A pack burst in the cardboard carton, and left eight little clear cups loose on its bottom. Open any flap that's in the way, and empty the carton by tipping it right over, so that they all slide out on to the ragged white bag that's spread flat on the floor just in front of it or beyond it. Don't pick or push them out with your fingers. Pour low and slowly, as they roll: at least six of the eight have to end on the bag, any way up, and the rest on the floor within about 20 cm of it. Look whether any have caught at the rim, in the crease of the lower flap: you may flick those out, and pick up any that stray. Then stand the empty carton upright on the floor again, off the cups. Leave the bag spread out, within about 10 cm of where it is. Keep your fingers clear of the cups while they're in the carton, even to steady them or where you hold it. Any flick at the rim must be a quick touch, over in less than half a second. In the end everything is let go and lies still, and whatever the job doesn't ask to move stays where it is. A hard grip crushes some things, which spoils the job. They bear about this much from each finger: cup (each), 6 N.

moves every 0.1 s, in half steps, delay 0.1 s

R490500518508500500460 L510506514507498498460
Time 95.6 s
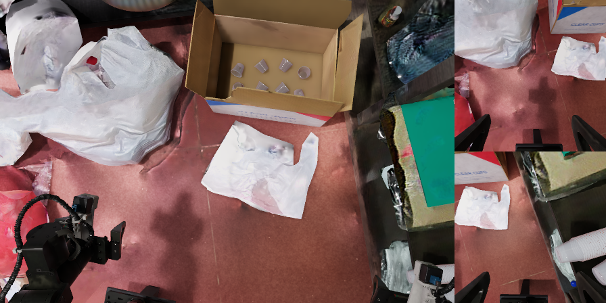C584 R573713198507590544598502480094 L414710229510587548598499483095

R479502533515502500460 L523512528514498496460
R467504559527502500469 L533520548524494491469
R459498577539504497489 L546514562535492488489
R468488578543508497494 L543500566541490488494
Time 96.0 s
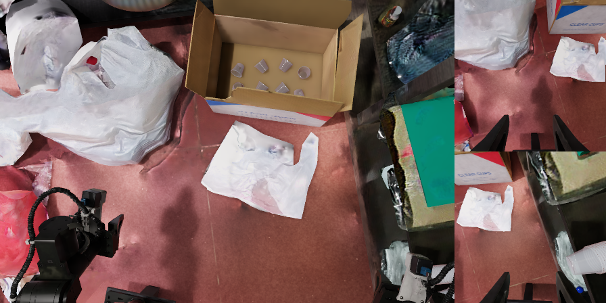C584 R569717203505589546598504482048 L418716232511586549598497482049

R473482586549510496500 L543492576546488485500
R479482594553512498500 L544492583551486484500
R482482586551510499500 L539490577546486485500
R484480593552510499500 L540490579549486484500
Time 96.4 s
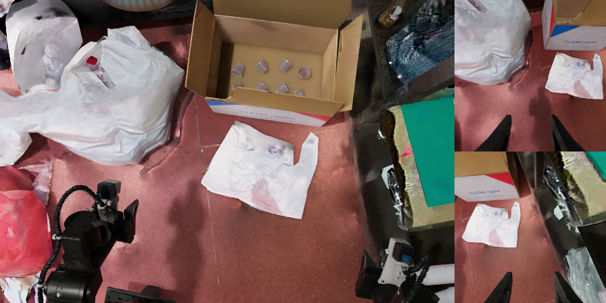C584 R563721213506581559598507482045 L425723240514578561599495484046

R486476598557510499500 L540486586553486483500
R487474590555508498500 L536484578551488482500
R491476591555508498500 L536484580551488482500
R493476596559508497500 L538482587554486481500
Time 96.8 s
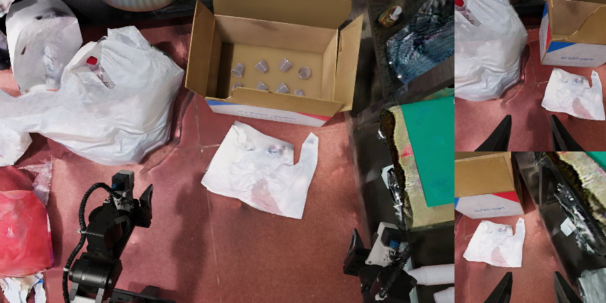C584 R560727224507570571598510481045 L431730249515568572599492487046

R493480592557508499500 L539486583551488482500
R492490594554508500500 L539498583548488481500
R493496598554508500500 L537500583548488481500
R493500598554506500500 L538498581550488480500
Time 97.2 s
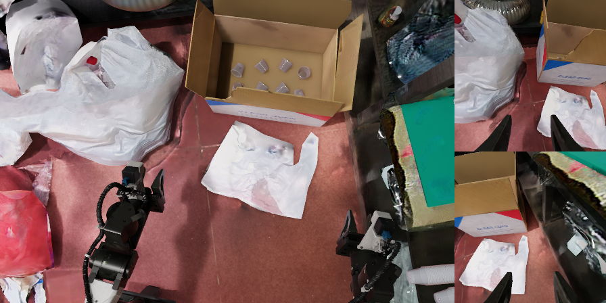C584 R558732234509556582597513480045 L436735259515554583599488489046

R493502596556506501500 L538498581552488481500
R494496594559506499500 L536494580553488479500
R494488592561506500500 L535488578553488479500
R494484592563506501500 L535484576555488477500
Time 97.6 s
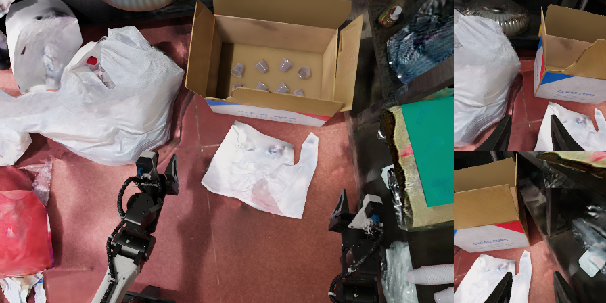C584 R557743246511544589597515481045 L442745269515541590598485491046

R494480592565506501500 L535482576557488478500
R495474584563506501500 L532480566553488479500
R494472582563504501500 L528480565553488477500
R495468584565504501500 L529472570558490476500
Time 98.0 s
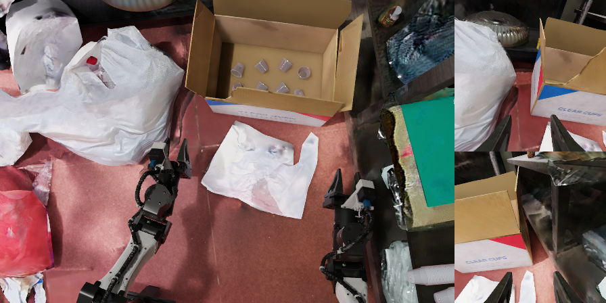C584 R557752259513527595597518482045 L447753279512526596598482492046

R496456580563504501500 L529460568556490475500
R495446578563504501500 L527456563555492477500
R494436567560504502500 L526448552551492476500
R494440559556504501500 L521452546546494479500
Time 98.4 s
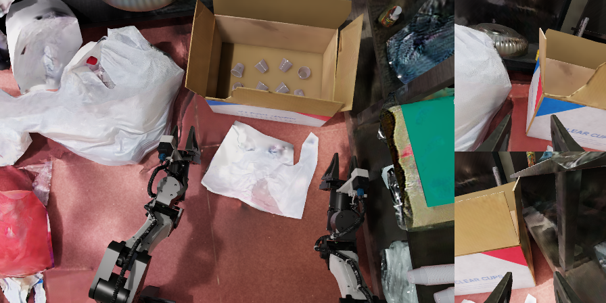C584 R557758270515510598597520483045 L451759289510508599597478492046

R494454546547502502500 L518462535539494481500
R495460536539502502500 L515468526533496483500
R493464529535502502500 L512472521529496486500
R492466525531502501500 L512476516524498489500
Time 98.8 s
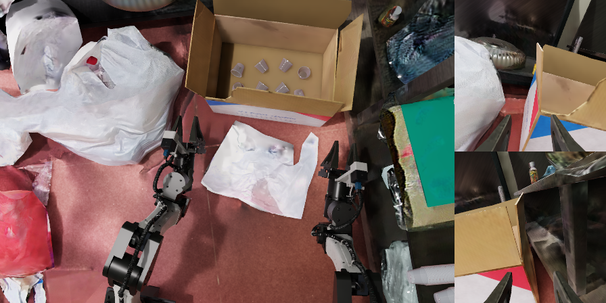C584 R557758277516495599596523486045 L453758295507494600596474491046

R493470523527500502500 L512478514522498490500
R492476520525500501500 L513482512519498491500
R493480521523500501500 L513486512518498491500
R494484519522500503500 L513490512518498491500
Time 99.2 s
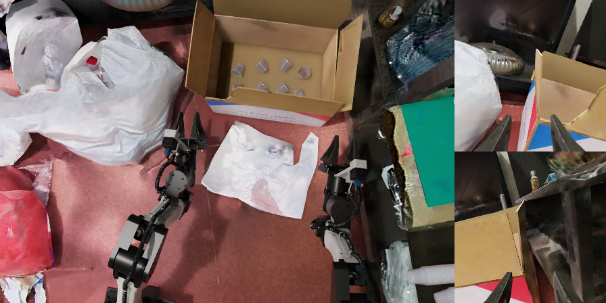C584 R557757280517487598596524487045 L454758298506487599595472491046

R494484513518500501500 L510490507515498492500
R493480508514500502500 L509488505513500493500
R492478504514500502500 L508484500510500495500
R492476504514500502500 L508482500510500495500
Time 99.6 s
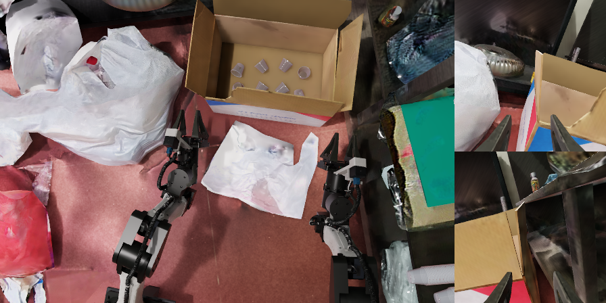C584 R557758282517485597596524487045 L454758299505485599595471491046

R492476504514500502500 L508484500508500494500
R492478506512500502500 L508484500508500494500
R492484504510498501500 L508488500508500496500
R496494501 L504496499
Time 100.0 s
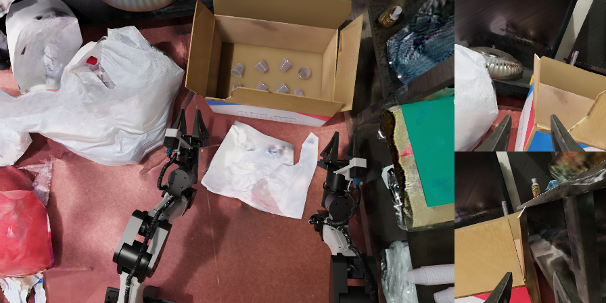C584 R557755283517481597596525488045 L455756299505482598595470490046

hold
hold
hold
hold
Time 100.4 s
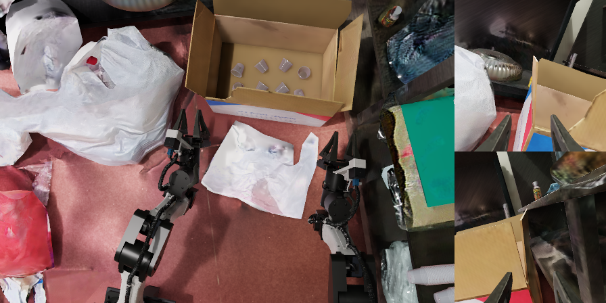C584 R556755282517479596596526489045 L455756299504480598595469490046

hold
R495492517504502495500 L504490516505498504500
R490484532510502488500 L507478531511496505500
R490480553517504486500 L511474554519494506500
R491486562519506485500 L509478566520492508500
R498494562519506487500 L505492566520490508495
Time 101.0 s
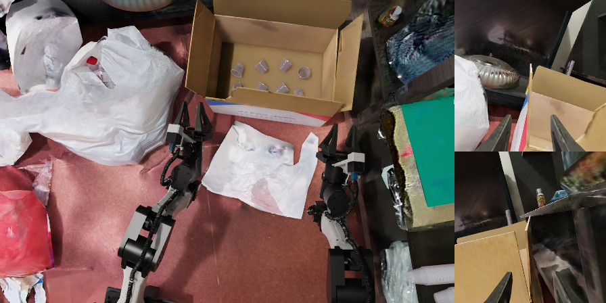C584 R555751289516470594597524491045 L457752305503472596594469488046

R501500557516508490500 L498502560519490508495
R504504535509508492500 L496506541512490508500
R505504531504508493500 L491506535508492509500
R505506531500506494500 L487500534506492508500
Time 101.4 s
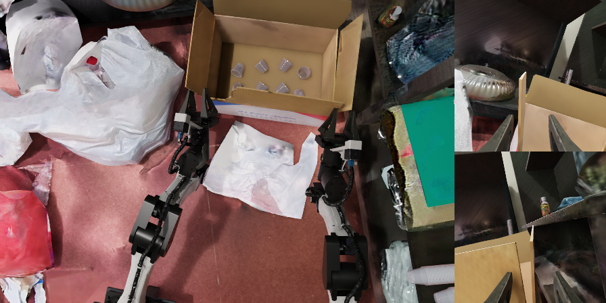C584 R555750297517460590597522492045 L461752313501462592594470486041

R506506535499506496500 L487498536506492506500
R506514533495506494500 L487506536502492507490
R506524533491506495500 L487516534498492508490
R506532533487506496500 L487522534493494510494
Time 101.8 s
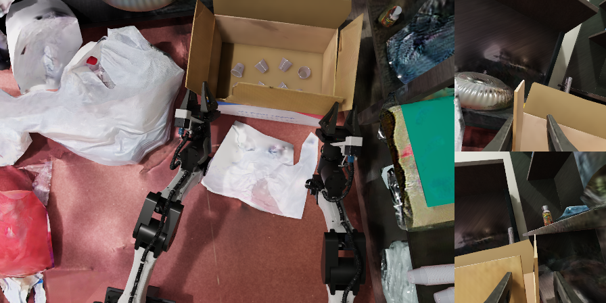C584 R555746301517452586597523493045 L461748317499454589594469485035

R507536531485506495500 L488524532491494510500
R507538531485506495492 L489524534490494512495
R508536534485506495492 L489526534490494512495
R507538531483506495495 L492530531490496512500
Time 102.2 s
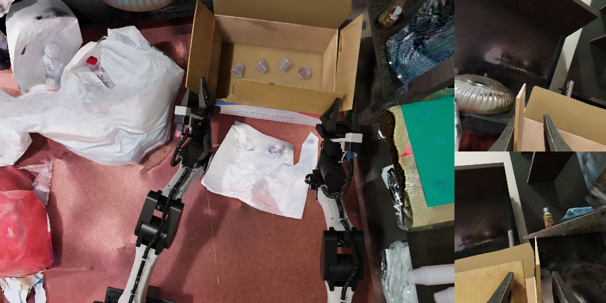C584 R556745303517450585597523494039 L460747319497452588594468486029

R509542526480506496495 L494530525488496511500
R508540521480506496495 L493530523488496513500
R507540519480506496500 L492528520488496513500
R507540519482506497500 L492526519488496511500
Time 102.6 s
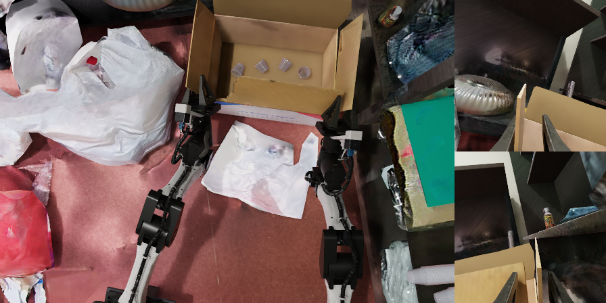C584 R556745304517449585597523494033 L460748321497452588594468486027

R507540519482506497500 L492526519488496511500
R507538517482504497500 L492526519488496511500
R506536514484504497468 L493524517489498509474
R503528509489502496468 L495518511491498508474
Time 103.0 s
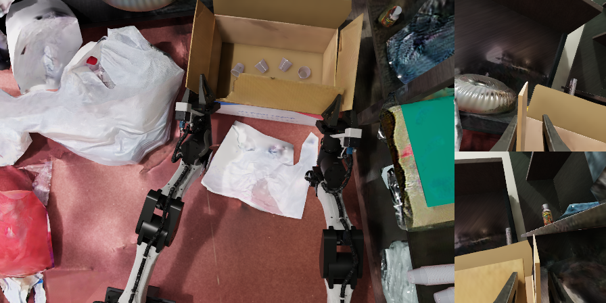C584 R556747306518453586597521491023 L460749322497454589595470488019

R503520505492500498488 L500510506496500505491
R497514503 L508506502
R495514503 L508506500
R495514503 L508506502
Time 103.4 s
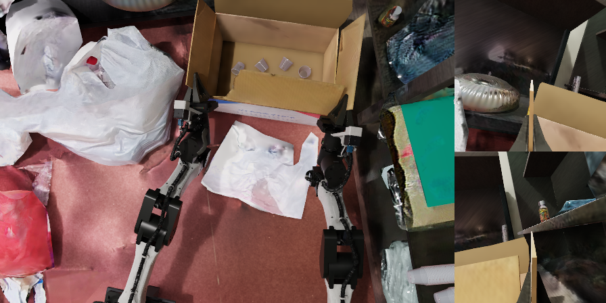C584 R557748306521454587597521488003 L458750323496455589595472490003

R493514502 L506506502
R495514503 L506506502
R495512503 L506506502
R493512502 L506506502
R491510501 L504506501
R493510502 L502504501
R493510502
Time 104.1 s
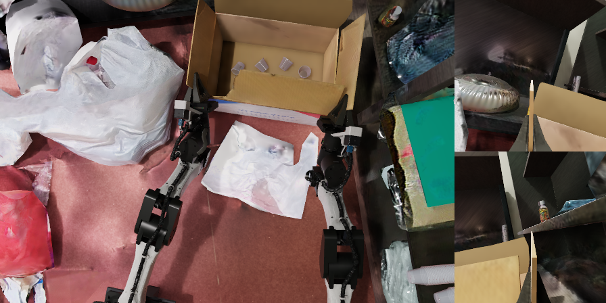C584 R557748306520454587597521488003 L459750323497455589596472490003

R493510502
R493510502
R493510502
R493510502
R493510502
R496510501
R496510501
R496510501
R496510501
R497510501
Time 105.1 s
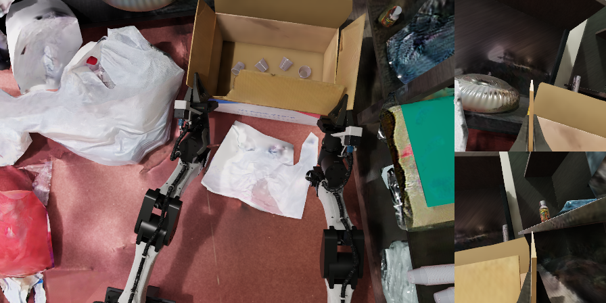C584 R557748306520454587597520489003 L459750323497455589596472490003

R498492499500498500498 L501486498501502498499
R497476497504498501498 L499470496504502499499
R495442490508498500498 L497438491509502497499
R494410486515498500498 L496406486514502494499
R494376479518498501498 L496374480517504493499
R493344475525498501498 L494342473522502490499
R493348477525498501498 L493344475522502490499
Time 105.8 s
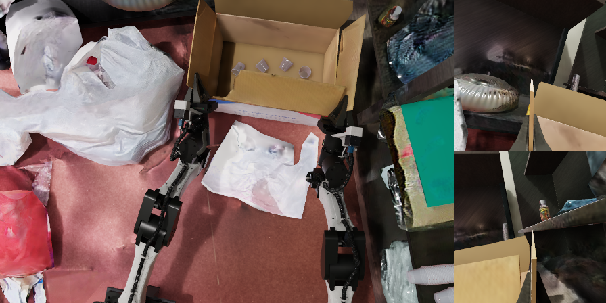C584 R557748306519457588597520488003 L459750323498456590596473489003

R493354477529498503498 L491354476524502489499
R491360474533498502498 L487360473527500487499
R489330467529498503498 L485330466523500486499
R489330467529498503498 L487330467523500486499
